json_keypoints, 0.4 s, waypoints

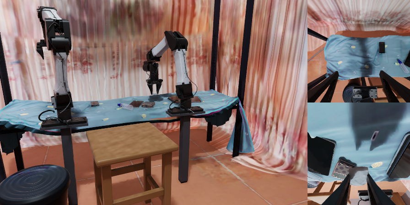R 285 -230 72, -9 1 -100, -4 -100 0, 38. L 276 372 316, 49 2 -87, 1 -100 -2, 95. Camera -1072 228 367, 92 -31 -25, -32 -95 0
{"right": {"points": [295.2, -230.2, 191.4, 285.9, -200.5, 71.9, 283.6, -258.6, 71.8]}, "left": {"points": [217.3, 369.8, 421.0, 276.4, 315.2, 315.2, 274.8, 429.7, 317.2]}}

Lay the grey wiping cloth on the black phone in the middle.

{"right": {"points": [285.2, -365.8, 193.6, 278.3, -339.5, 73.7, 282.8, -392.2, 73.6]}, "left": {"points": [217.2, 369.8, 421.0, 276.3, 315.1, 315.2, 274.7, 429.7, 317.2]}}
